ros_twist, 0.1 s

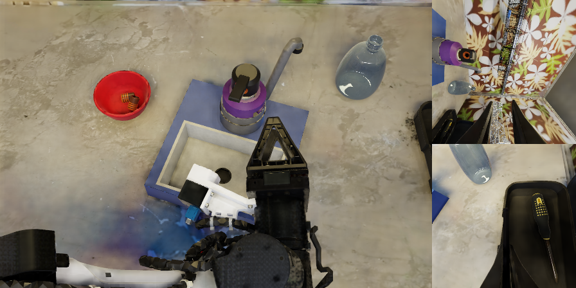R 301 -402 69, 63 18 -75, 11 -98 -15, 9. L 259 -73 257, 100 0 9, -9 17 98, 30. Camera 4 0 696, 48 0 -88, 0 -100 0

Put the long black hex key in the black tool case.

right_twist: {linear: {x: 0.020, y: -0.033, z: -0.016}, angular: {x: -0.16, y: -0.01, z: -0.02}}
right_gripper: {position: 0.000}
left_twist: {linear: {x: 0.000, y: 0.000, z: 0.000}, angular: {x: 0.00, y: 0.00, z: 0.00}}
left_gripper: {position: 0.030}
